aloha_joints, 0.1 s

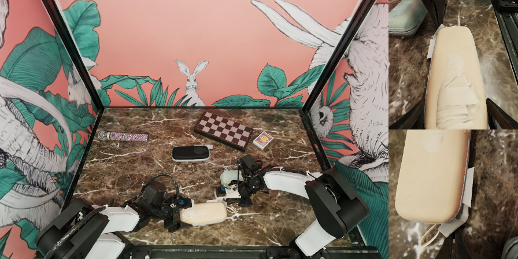R joints 31 93 44 -28 -30 -67, 198 -84 21, -12 52 -85, 98 19 -2, 4. L joints -35 75 9 20 37 35, 145 77 27, 10 -81 -57, -99 -11 -1, 78. Camera -133 55 895, 63 0 -78, 1 -100 0
[-0.605, 1.317, 0.162, 0.341, 0.647, 0.605, 0.83, 0.538, 1.623, 0.762, -0.497, -0.528, -1.168, 0.04]

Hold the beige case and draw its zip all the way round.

[-0.605, 1.317, 0.162, 0.341, 0.647, 0.605, 0.69, 0.555, 1.705, 0.855, -0.560, -0.552, -1.300, 0.00]
